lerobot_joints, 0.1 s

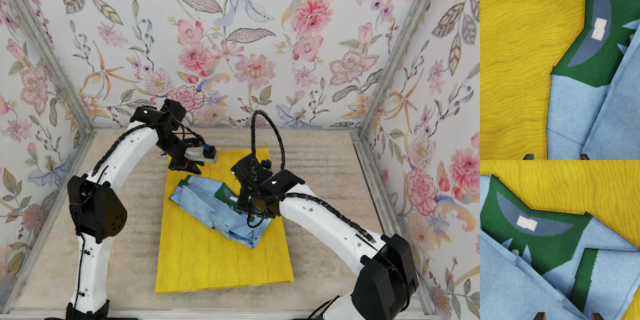R joints 40 86 76 -56 9 49, 288 -100 171, 41 13 -90, -14 -97 -20, 28. L joints -20 129 131 -78 28 81, 422 63 171, 3 -51 -86, -96 21 -16, 28. Camera -133 -64 877, 64 0 -77, 0 -100 0
{"right_j1.pos": 40.1, "right_j2.pos": 86.4, "right_j3.pos": 75.7, "right_j4.pos": -55.7, "right_j5.pos": 9.5, "right_j6.pos": 48.6, "right_grip.pos": 30, "left_j1.pos": -19.9, "left_j2.pos": 129.0, "left_j3.pos": 130.7, "left_j4.pos": -78.4, "left_j5.pos": 28.1, "left_j6.pos": 81.2, "left_grip.pos": 30}

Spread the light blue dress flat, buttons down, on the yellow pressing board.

{"right_j1.pos": 40.4, "right_j2.pos": 87.5, "right_j3.pos": 74.8, "right_j4.pos": -55.1, "right_j5.pos": 13.4, "right_j6.pos": 55.7, "right_grip.pos": 29, "left_j1.pos": -20.1, "left_j2.pos": 132.0, "left_j3.pos": 133.4, "left_j4.pos": -80.3, "left_j5.pos": 26.3, "left_j6.pos": 82.4, "left_grip.pos": 25}
